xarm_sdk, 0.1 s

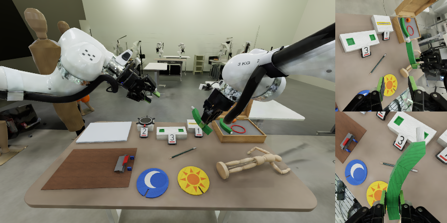R 435 -159 216, 14 42 -90, 68 -70 -23, 23. L 461 69 334, 26 -70 -66, -24 -71 66, 46. Camera -87 5 555, 89 0 -46, 1 -100 1
right.set_servo_cartesian([435.0, -159.3, 216.0, -165.9, -22.6, 38.7])
right.set_gripper_position(237)
left.set_servo_cartesian([460.5, 69.4, 333.6, 135.0, -20.6, 0.8])
left.set_gripper_position(474)

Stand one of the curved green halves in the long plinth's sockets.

right.set_servo_cartesian([435.6, -96.7, 232.0, -165.7, -32.4, 46.2])
right.set_gripper_position(0)
left.set_servo_cartesian([460.4, 69.3, 333.8, 135.0, -20.6, 0.8])
left.set_gripper_position(479)
